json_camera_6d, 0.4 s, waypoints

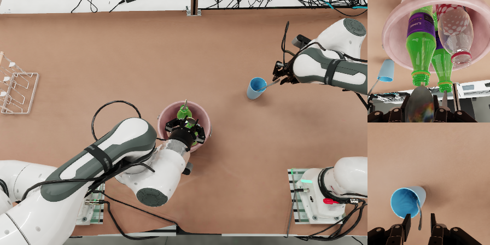R 403 -180 936, -18 23 96, 90 42 7, 34. L 27 -7 787, 28 -50 82, -93 -34 12, 38. Camera 1027, -2 -32 -95
{"right": {"position": [0.403, -0.180, 0.936], "rotation": [0.392, -0.876, 0.282, 0.903, 0.425, 0.066], "gripper": 0.034}, "left": {"position": [0.027, -0.007, 0.787], "rotation": [-0.223, 0.796, 0.563, -0.933, -0.342, 0.115], "gripper": 0.038}}

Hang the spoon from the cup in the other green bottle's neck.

{"right": {"position": [0.403, -0.181, 0.936], "rotation": [0.390, -0.877, 0.283, 0.904, 0.423, 0.066], "gripper": 0.034}, "left": {"position": [0.032, -0.004, 0.787], "rotation": [-0.222, 0.805, 0.550, -0.931, -0.342, 0.125], "gripper": 0.000}}
